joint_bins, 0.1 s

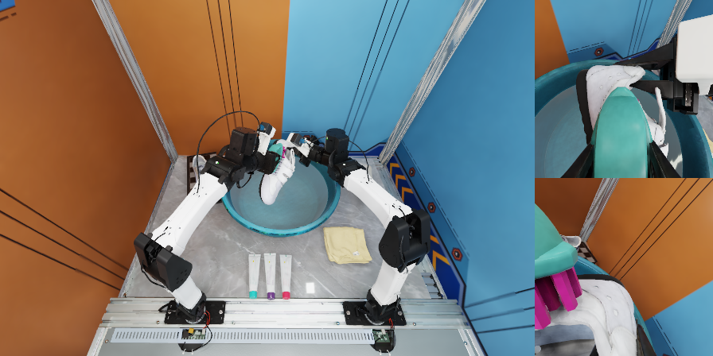R joints 22 105 96 -2 -28 -41, 493 -25 329, 63 76 -19, 70 -44 56, 22. L joints -30 93 104 -38 10 -6, 408 40 353, 66 -57 -49, -58 -80 17, 44. Camera -124 57 882, 64 1 -77, 1 -100 0

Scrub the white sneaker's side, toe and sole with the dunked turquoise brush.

128 128 128 128 128 128 0 127 123 121 134 126 127 0
